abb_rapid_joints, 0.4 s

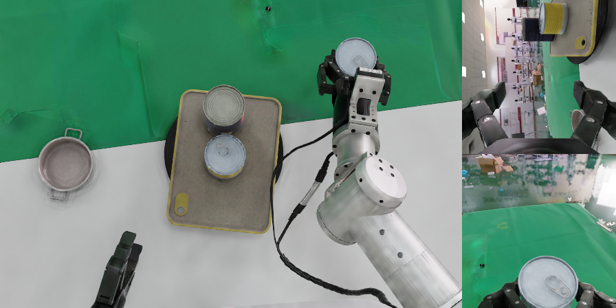R joints 28 14 -122 79 150 48 -24, 549 -252 129, 76 -24 -60, -29 -96 0, 73. L joints 12 -38 135 -63 -35 -66 8, 271 181 170, 90 -41 -16, -14 7 -99, 89. Camera 197 23 1196, 19 -2 -98, -13 -99 0
T_ROB_R: MoveAbsJ [27.7,14.1,-122.5,79.0,149.9,48.4,-23.8], vmax, fine, tool0;
T_ROB_R: g_MoveTo 72.7;
T_ROB_L: MoveAbsJ [11.8,-38.4,134.7,-62.7,-34.9,-66.3,7.6], vmax, fine, tool0;
T_ROB_L: g_MoveTo 89.2;

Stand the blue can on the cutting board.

T_ROB_R: MoveAbsJ [27.5,14.4,-122.6,79.5,149.6,48.4,-23.7], vmax, fine, tool0;
T_ROB_R: g_MoveTo 56.9;
T_ROB_L: g_MoveTo 89.8;
